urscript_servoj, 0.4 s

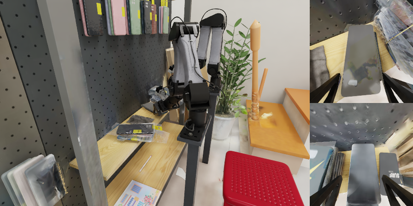R joints -3 90 6 43 3 3, 282 -268 100, 74 -9 -67, -13 -99 -1, 91. L joints -54 126 29 49 -19 -21, 256 -5 27, 63 -32 -71, -46 -89 -1, 92. Camera -101 809 448, 40 -83 -39, -90 -43 -1
servoj([-0.0478, 1.5719, 0.1004, 0.7497, 0.0594, 0.0479]) # right
rq_move(2) # right
servoj([-0.9450, 2.1913, 0.5011, 0.8501, -0.3328, -0.3600]) # left
rq_move(1) # left

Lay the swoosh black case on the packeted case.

rq_move(0) # right
rq_move(56) # left
